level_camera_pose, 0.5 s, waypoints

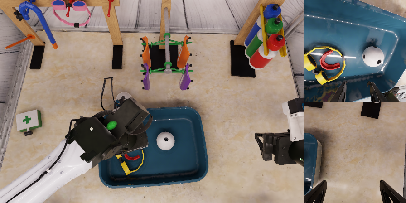R 324 536 97, -6 85 52, 100 2 10, 87. L -40 625 99, 32 94 11, 91 -33 25, 39. Camera 754, 0 94 34, 100 0 0
R581634274494585552600502510087 L490656275532594511591467525039

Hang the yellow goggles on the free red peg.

R582634273495585552600501508088 L479657260500600492587504550040
